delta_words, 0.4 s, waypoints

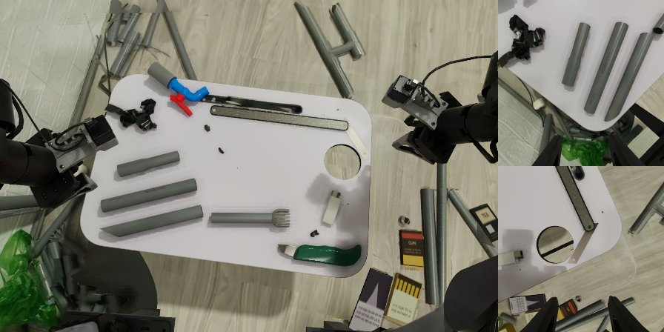R 286 631 226, -36 91 21, 53 2 85, 50. L -275 599 141, 22 97 12, 55 -2 -84, 48. Camera 759, 0 97 25, 100 0 0

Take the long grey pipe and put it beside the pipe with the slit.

R right 0 tipaway 0 close 1 L right 1 up 1 away 4 tipaway 1 open 1
